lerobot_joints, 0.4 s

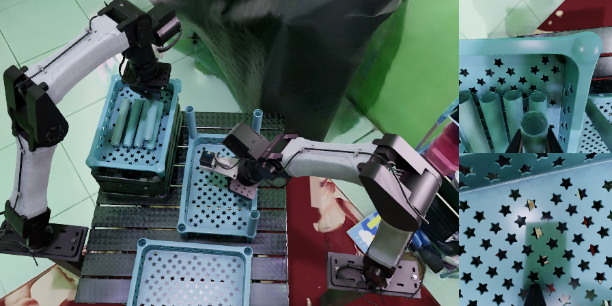R joints 60 102 61 -27 -9 -19, 174 -48 48, 6 41 -91, 99 -17 -2, 0. L joints -35 123 125 -91 1 -33, 339 162 169, 1 -2 -100, -3 -100 2, 21. Camera -223 -80 950, 48 4 -88, 10 -99 1
{"right_j1.pos": 60.0, "right_j2.pos": 101.7, "right_j3.pos": 61.0, "right_j4.pos": -26.6, "right_j5.pos": -8.8, "right_j6.pos": -18.7, "right_grip.pos": 0, "left_j1.pos": -34.7, "left_j2.pos": 123.3, "left_j3.pos": 125.0, "left_j4.pos": -90.6, "left_j5.pos": 1.1, "left_j6.pos": -33.3, "left_grip.pos": 22}

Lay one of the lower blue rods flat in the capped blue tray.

{"right_j1.pos": 60.0, "right_j2.pos": 103.3, "right_j3.pos": 59.6, "right_j4.pos": -29.4, "right_j5.pos": -8.2, "right_j6.pos": -18.8, "right_grip.pos": 0, "left_j1.pos": -34.3, "left_j2.pos": 124.1, "left_j3.pos": 124.4, "left_j4.pos": -92.8, "left_j5.pos": 1.5, "left_j6.pos": -34.1, "left_grip.pos": 0}
